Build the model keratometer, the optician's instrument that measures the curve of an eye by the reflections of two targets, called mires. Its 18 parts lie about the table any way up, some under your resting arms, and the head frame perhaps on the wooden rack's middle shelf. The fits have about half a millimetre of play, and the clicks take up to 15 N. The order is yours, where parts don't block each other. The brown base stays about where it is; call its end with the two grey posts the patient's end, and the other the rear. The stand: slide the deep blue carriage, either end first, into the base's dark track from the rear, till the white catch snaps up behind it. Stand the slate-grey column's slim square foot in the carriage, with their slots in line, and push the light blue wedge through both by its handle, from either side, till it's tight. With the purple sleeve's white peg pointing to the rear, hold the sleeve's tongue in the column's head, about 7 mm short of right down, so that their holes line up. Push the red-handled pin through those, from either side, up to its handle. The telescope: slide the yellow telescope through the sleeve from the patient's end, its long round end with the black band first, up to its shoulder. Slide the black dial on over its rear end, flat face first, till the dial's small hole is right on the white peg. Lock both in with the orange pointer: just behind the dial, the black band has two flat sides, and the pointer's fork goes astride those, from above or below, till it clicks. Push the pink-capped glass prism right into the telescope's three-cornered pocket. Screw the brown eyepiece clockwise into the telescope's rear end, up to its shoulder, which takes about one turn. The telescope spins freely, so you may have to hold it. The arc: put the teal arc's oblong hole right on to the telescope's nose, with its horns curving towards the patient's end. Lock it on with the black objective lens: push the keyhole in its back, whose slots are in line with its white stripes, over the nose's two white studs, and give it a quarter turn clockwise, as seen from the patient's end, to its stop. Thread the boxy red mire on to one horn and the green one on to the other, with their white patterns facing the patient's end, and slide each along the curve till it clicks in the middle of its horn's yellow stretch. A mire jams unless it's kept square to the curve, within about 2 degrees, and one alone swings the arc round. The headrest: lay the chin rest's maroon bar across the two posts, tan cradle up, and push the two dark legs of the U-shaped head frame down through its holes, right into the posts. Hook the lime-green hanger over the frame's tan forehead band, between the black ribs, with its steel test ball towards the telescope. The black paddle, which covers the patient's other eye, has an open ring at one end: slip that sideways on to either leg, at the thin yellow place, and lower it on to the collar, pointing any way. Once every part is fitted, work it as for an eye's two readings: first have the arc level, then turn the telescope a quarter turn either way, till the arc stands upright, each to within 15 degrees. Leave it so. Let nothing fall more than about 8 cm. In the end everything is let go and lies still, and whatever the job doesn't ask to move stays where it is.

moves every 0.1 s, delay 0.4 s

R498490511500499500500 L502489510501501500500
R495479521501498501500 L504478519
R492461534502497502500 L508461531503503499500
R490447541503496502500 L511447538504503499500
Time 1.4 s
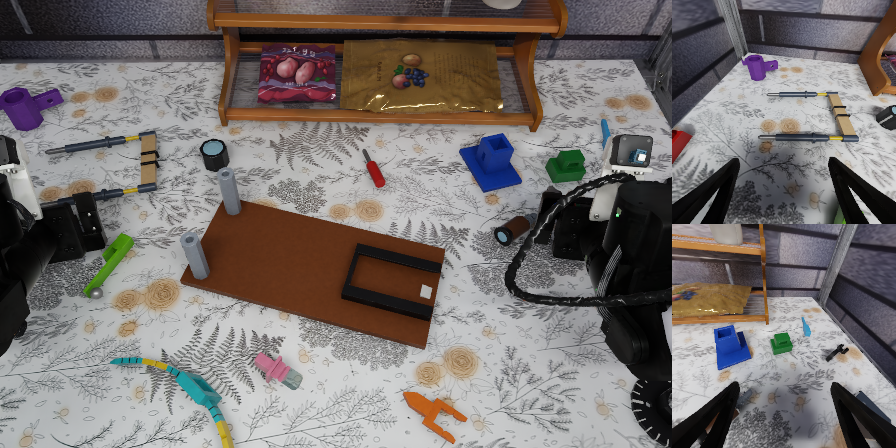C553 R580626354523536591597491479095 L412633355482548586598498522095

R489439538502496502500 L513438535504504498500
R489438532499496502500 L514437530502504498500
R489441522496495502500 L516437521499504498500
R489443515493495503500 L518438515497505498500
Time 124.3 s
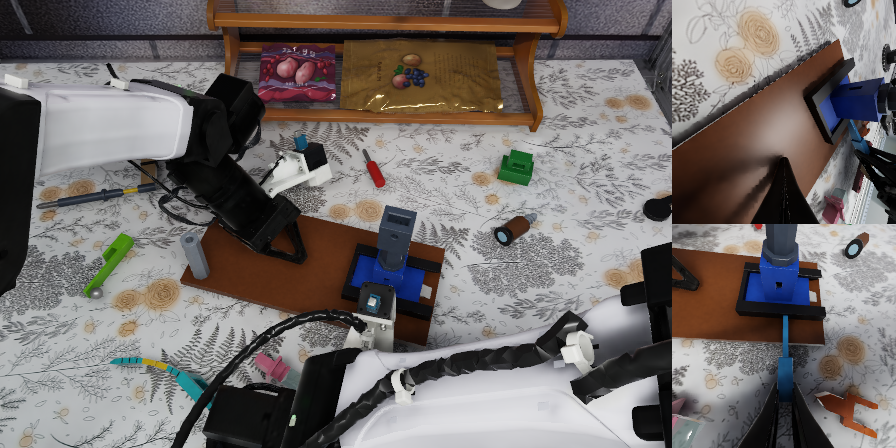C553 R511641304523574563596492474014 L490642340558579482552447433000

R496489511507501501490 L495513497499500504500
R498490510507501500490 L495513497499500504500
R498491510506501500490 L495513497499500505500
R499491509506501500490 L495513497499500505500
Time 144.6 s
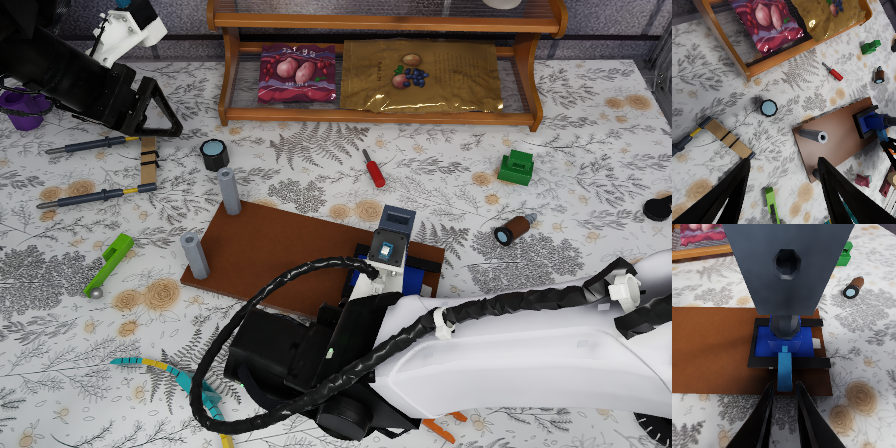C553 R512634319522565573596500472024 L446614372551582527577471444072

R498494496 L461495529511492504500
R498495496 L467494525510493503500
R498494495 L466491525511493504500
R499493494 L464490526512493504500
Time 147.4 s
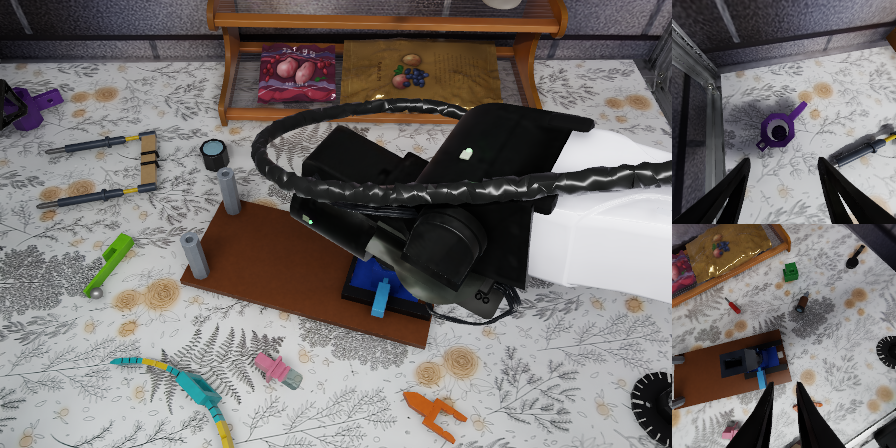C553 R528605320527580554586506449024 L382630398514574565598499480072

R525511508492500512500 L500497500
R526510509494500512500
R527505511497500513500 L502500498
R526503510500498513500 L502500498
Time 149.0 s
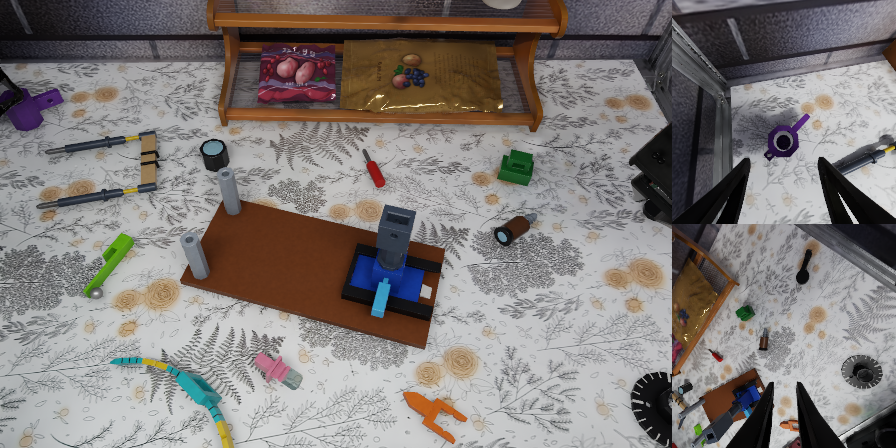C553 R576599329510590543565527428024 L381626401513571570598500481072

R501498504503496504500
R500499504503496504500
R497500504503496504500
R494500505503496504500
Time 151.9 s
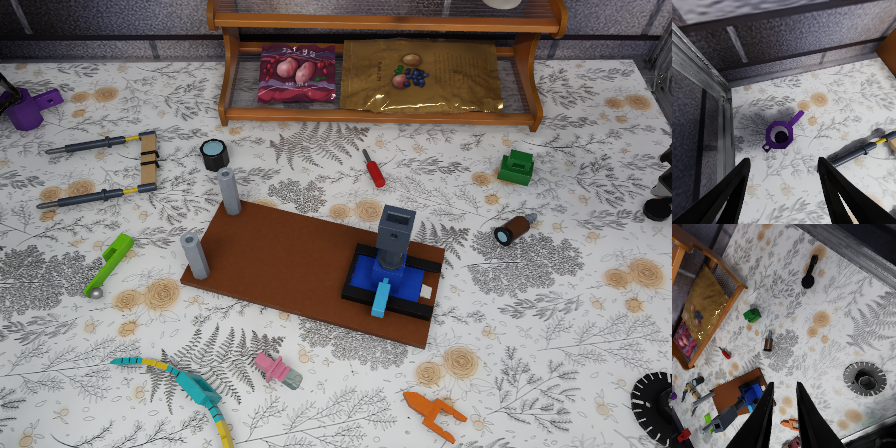C553 R579597330503588548565534433024 L382624398513570570598503479072

L495523504497499500500
L495518504
L495516504
L495517504
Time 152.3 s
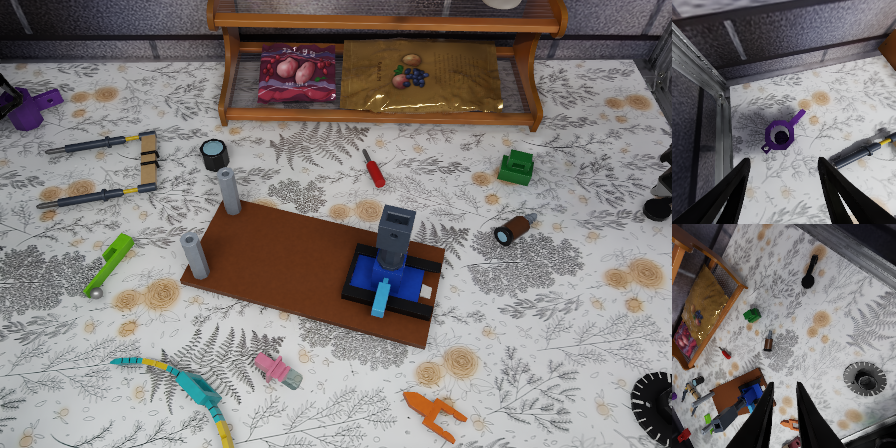C553 R579597330503588548565534433024 L382626398513570570598502479072

L495517504
L495514503
L496507502
L496498502
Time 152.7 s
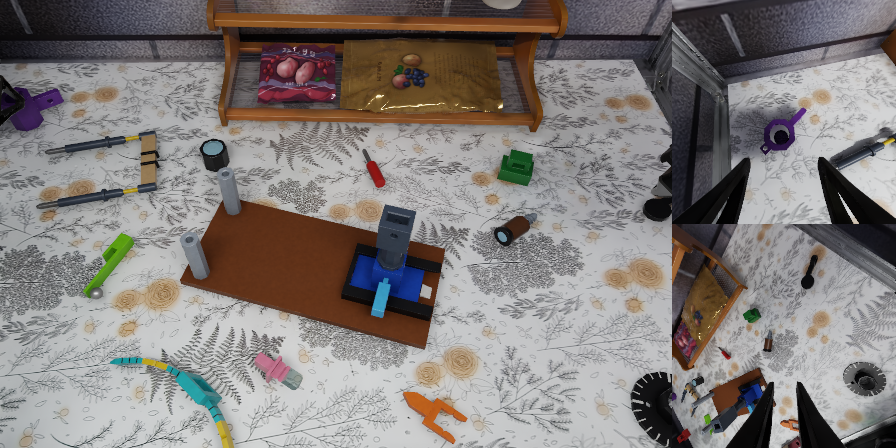C553 R580597330504588548565534432024 L382628399513571570598502479072

L497495502
L497496501
hold
hold
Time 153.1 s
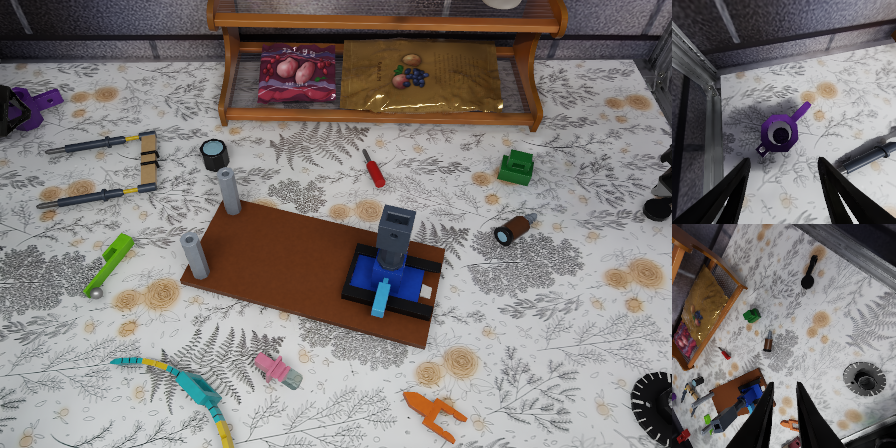C553 R580597330504588548565534432024 L381633399514573568598501480072

hold
hold
hold
hold
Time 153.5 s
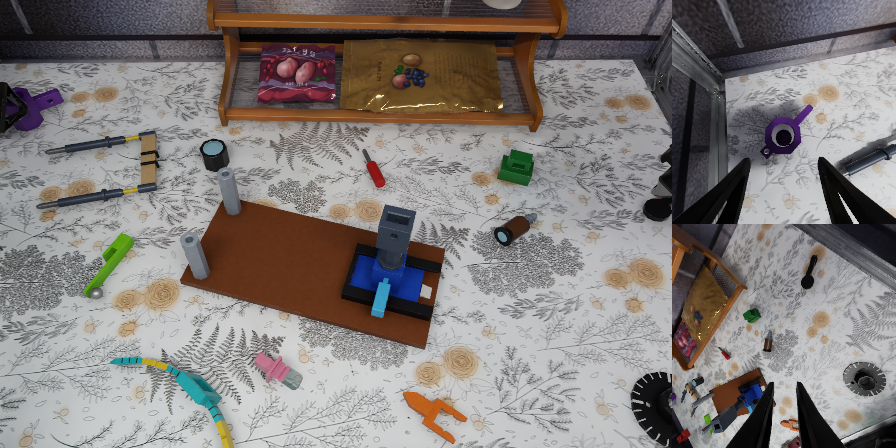C553 R580597329504588548565534432024 L381632400512572568598502480072

L502505507
L504511514501500499500
L504517518
L505522516
L506519512
L508513512
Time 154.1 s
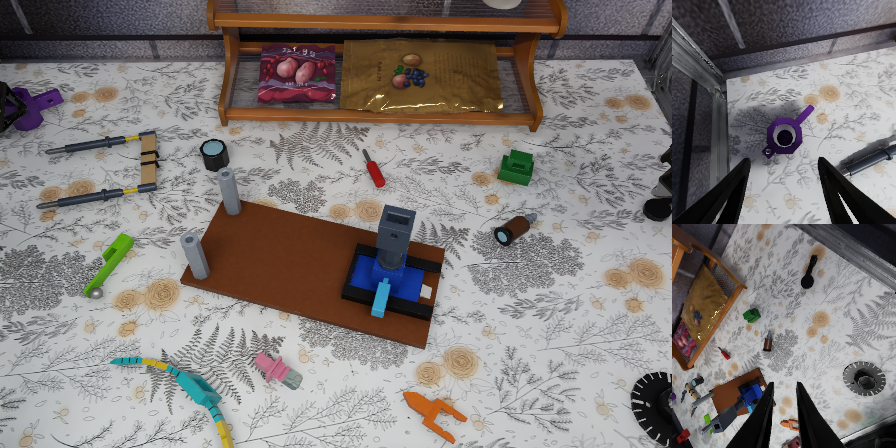C553 R580597329504588548565534432024 L380631400512572569598502480072

L507508512
L506507512
L506509509
L507511508
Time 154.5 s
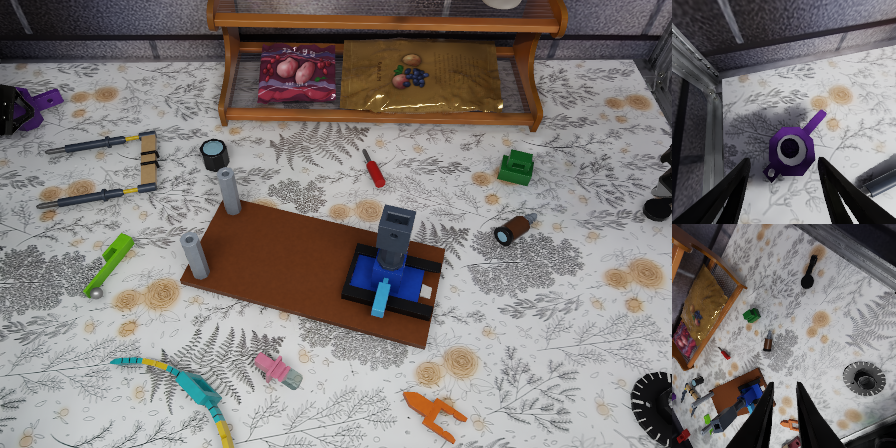C553 R580597329504588548565534432024 L379637404512572569598502480072

L507512508
L507511509
L507509507
L507507505
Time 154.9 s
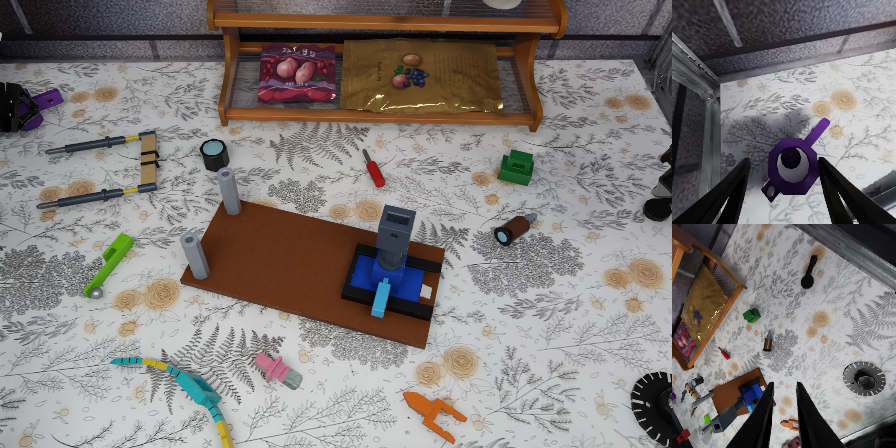C553 R580597329504588548565534432024 L380638407512571569598503480072

L506505504
L505504503
L505504503
L505505502
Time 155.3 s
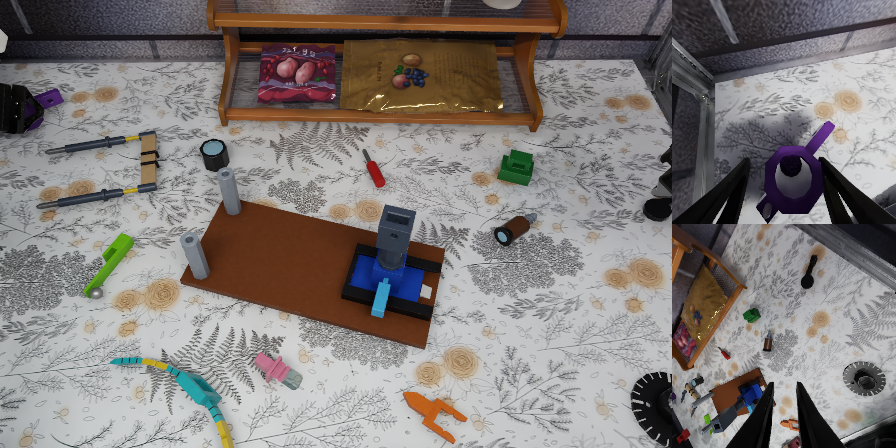C553 R580597329504588548565534432024 L380640408512571569598503480072

L504504502
L502502501
L500499500500500500460
L499498500500500500460
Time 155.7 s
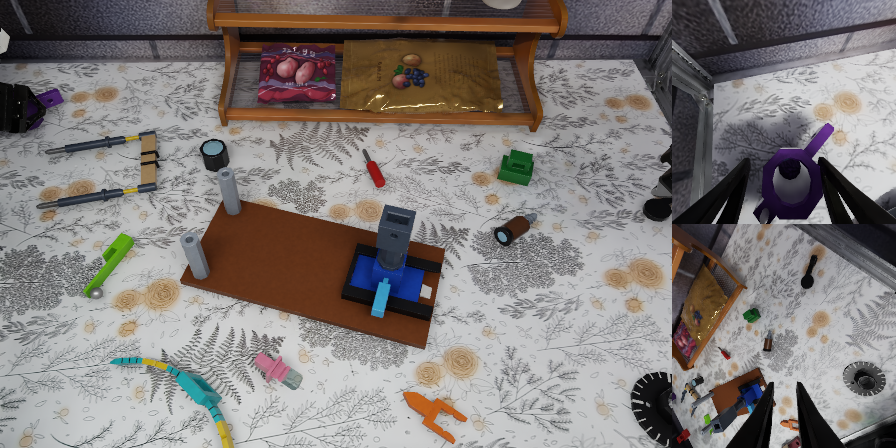C553 R580597329504588548565534432024 L381640409512571569598502480073

L499498500500500500460
L499499500500500500460
L499499500500500500460
L499500499500500500460
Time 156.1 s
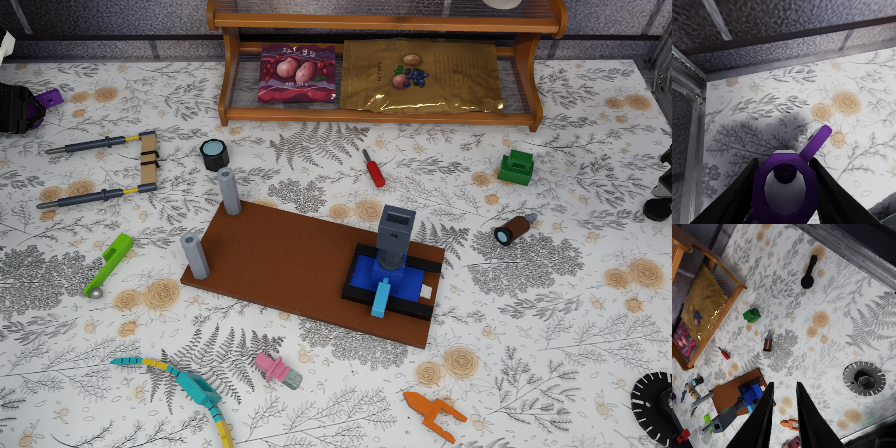C553 R580597329504588548565534432024 L382641409513571569598502480048

hold
hold
hold
hold
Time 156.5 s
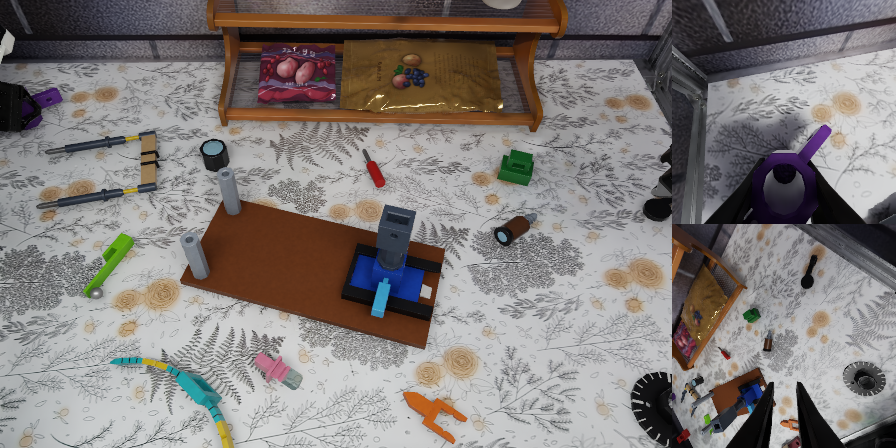C553 R580597329504588548565534432024 L382641409512571569598502480042

L501489499
L501479499
L506467497498501499490
L512455495497502498490
L525457490496504497490
L538463484494506496490
L549467480493508495490
L539472483495507495490
L538475480495507495490
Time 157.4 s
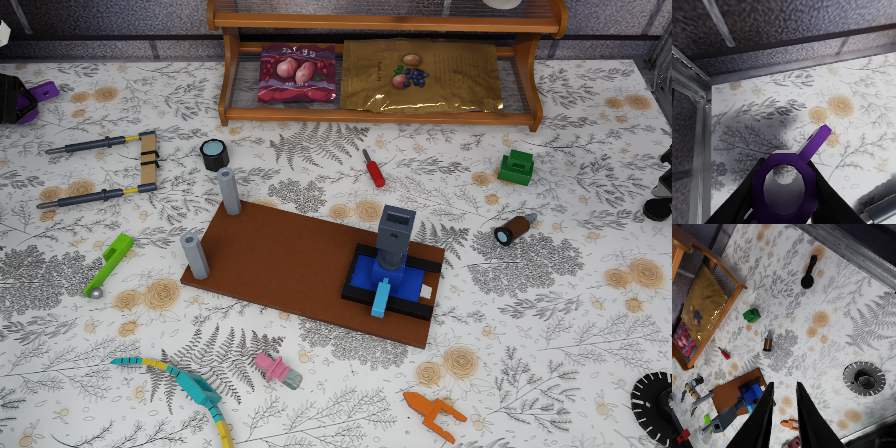C553 R580597329504588548565534432024 L382637409514573567598500480042

L538479477494507494490
L543479473493507493490
L536478478495506494490
L540476477496507494490
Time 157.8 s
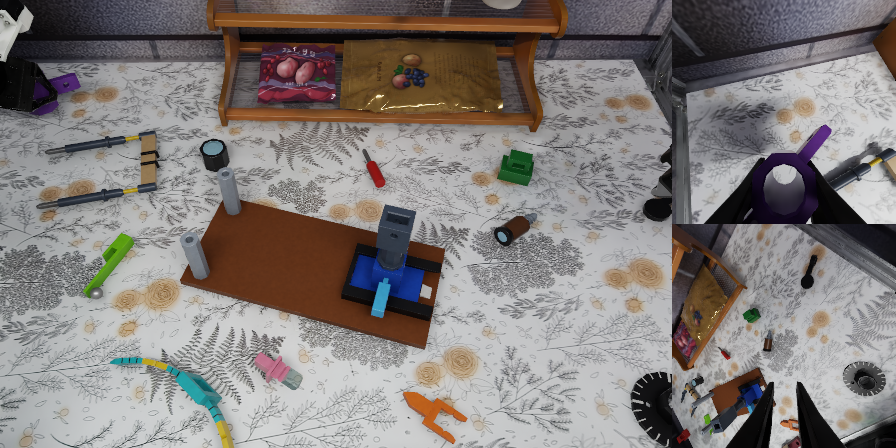C553 R580597329504588548565534432024 L394631406520577561596496474042

L541475475496508493490
L545475470495508493490
L536476476497507494490
L537476475497507494490
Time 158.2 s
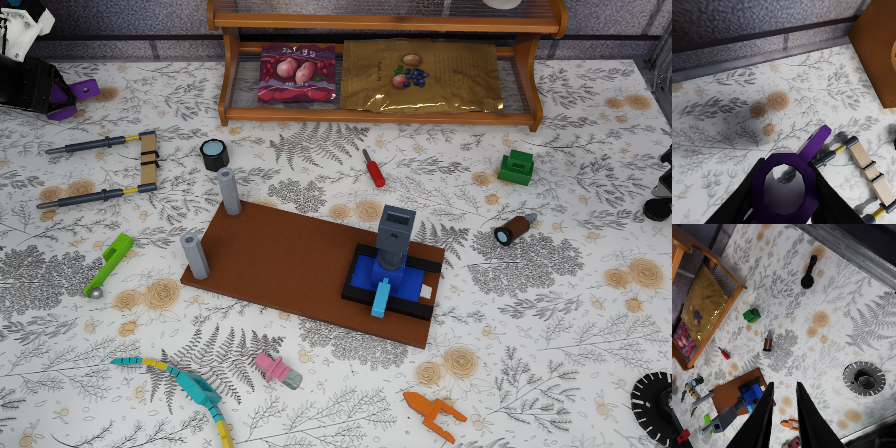C553 R580597329504588548565534432024 L403630401525580554595491469042

L538476472496507493490
L542477467495508493490
L535478472496507493490
L536477471497507493490
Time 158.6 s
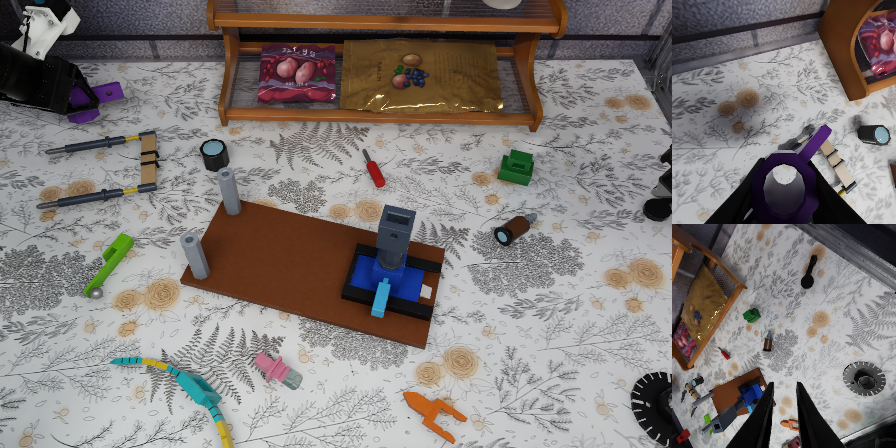C553 R580597329504588548565534432024 L414626396532581549592486464042

L536478468496507493490
L540478462495508493490
L533479470497507494490
L534478468497507493490
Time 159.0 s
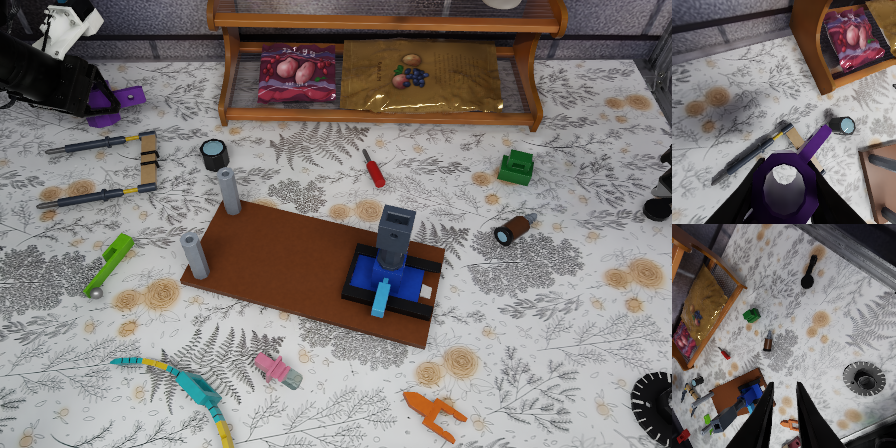C553 R580597329504588548565534432024 L424623390538582543589481458042

L534480465496507493490
L537480459494508493490
L531481466496507494490
L532481465496507493490
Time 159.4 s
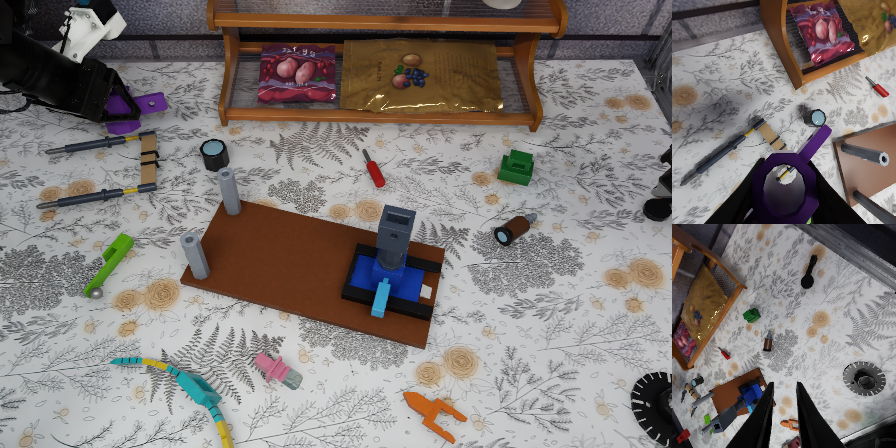C553 R580597329504588548565534432024 L433620384543582538585477454042

L531483461495507493490
L534484455494508493490
L529484463495507493490
L529484461495507493490
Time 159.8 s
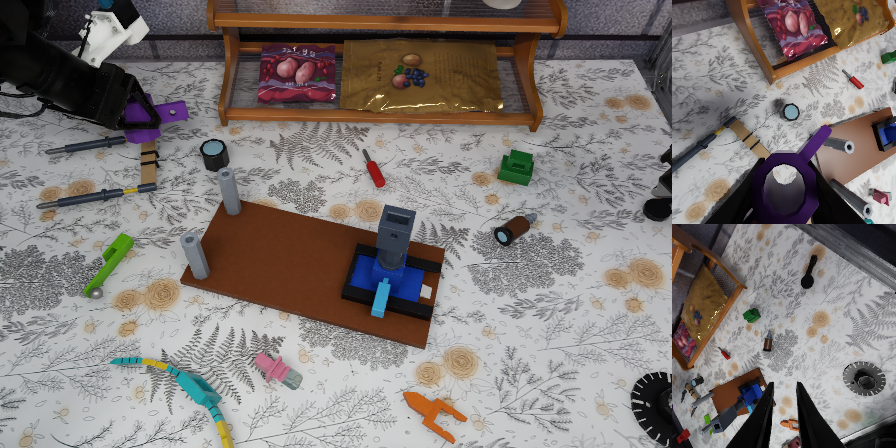C553 R580597329504588548565534432024 L442617376548582532582473449042

L528485459495507493490
L531487451493508493490
L526487460495507494490
L526487459495507493490
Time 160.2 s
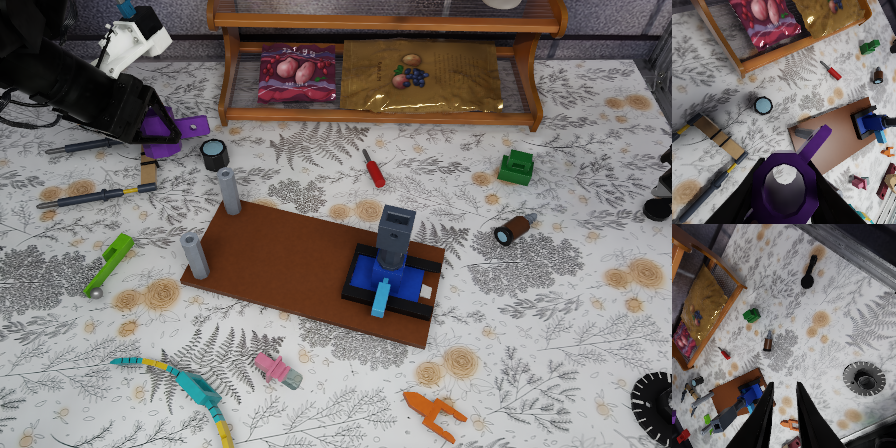C553 R580597329504588548565534432024 L450615368552581526577468445042

L525489456494507493490
L527491450492508493490
L523489459494507494490
L522490457493507494490
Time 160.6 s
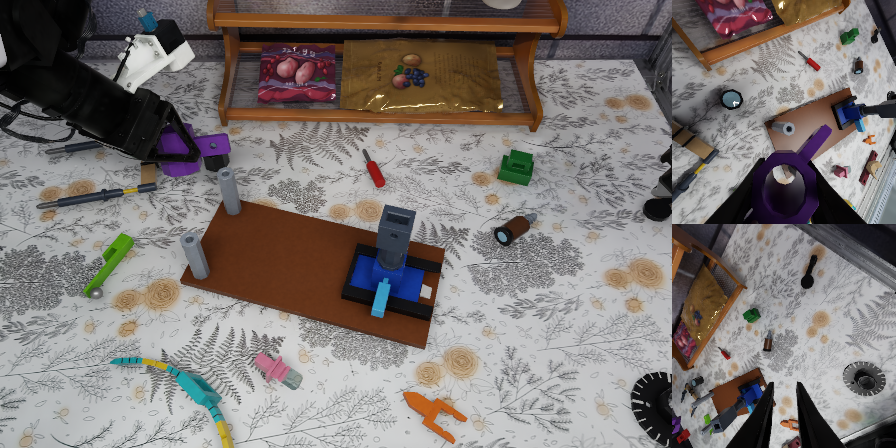C553 R580597329504588548565534432024 L457614359555581519573464442042

L520492453492508494490
L522494446491509494490
L519493455492507494490
L517493454492507494490
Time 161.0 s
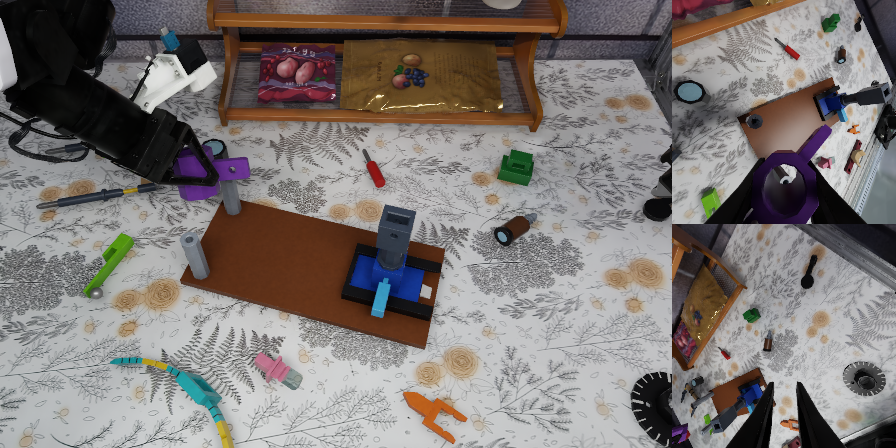C553 R580597329504588548565534432024 L464613350559580512568460438042

L516494452491507494490
L517496445490508494490
L515494454492507494490
L512495453491507495490
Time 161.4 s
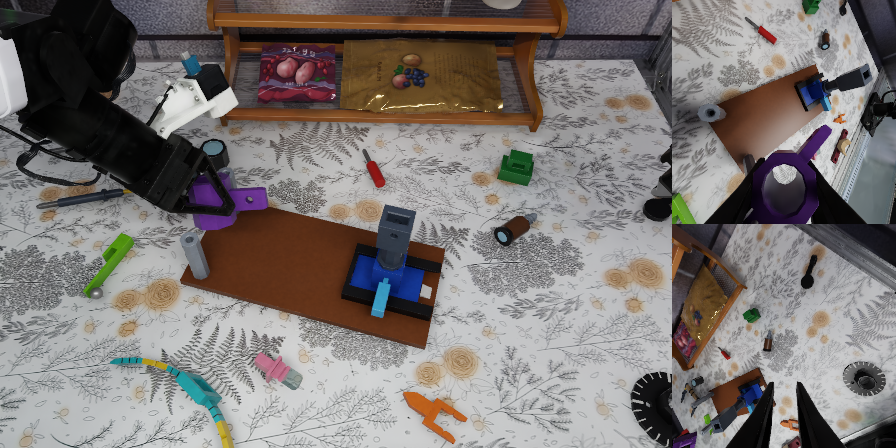C553 R580597329504588548565534432024 L470613339561579503562454436042

L511496451490507495490
L512499443489508495490
L510497451490507495490
L507496451490506496490
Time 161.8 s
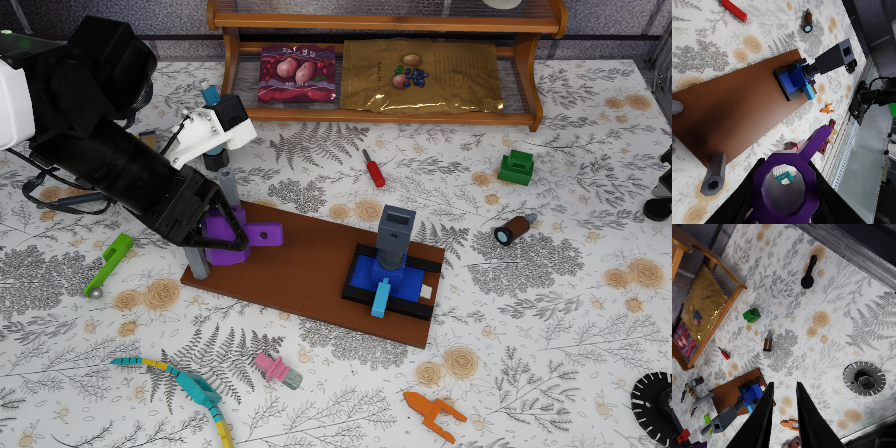C553 R580597329504588548565534432024 L474614328563577494556450434042

L506497450489506496490
L505499444488507496490
L504497453489506496490
L501496458489505497490
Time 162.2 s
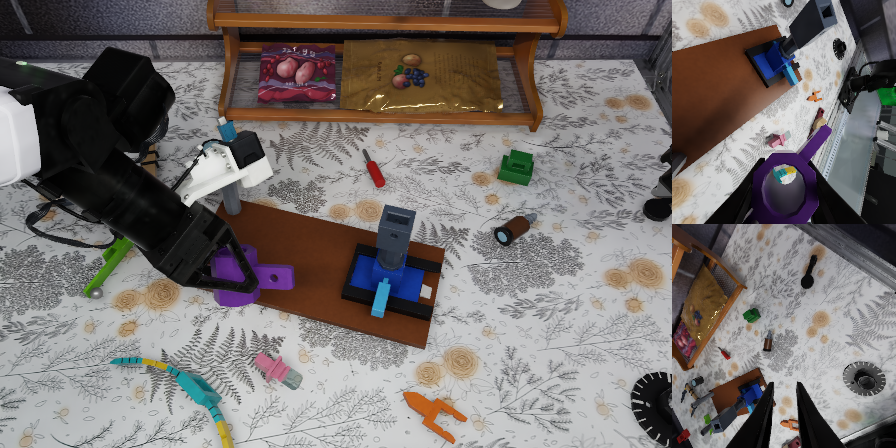C553 R580597329504588548565534432024 L477615317563576486551446433042

L500495461490504497490
L500496459489505497490
L499496461490504497490
L499495469491503497490
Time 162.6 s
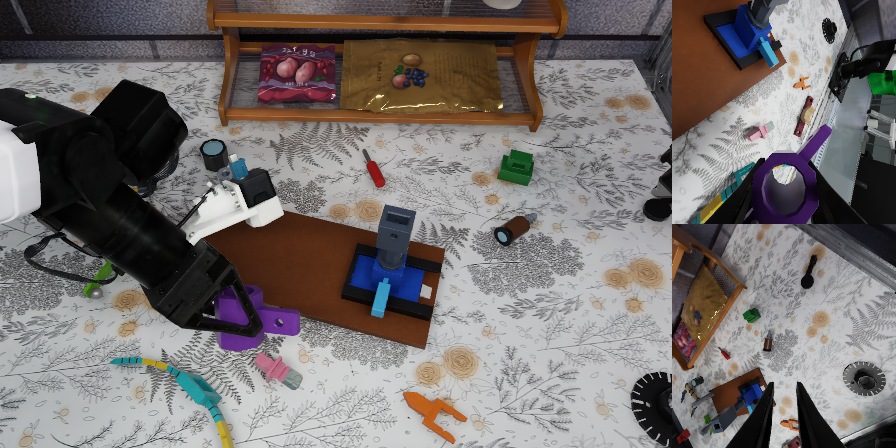C553 R580597329504588548565534432024 L479616306563574477545441433042

L498495475492502498490
L498494480493501498490
R496499501499497499513 L498495482494501498490
R493498501499495497513 L498495482494501498490
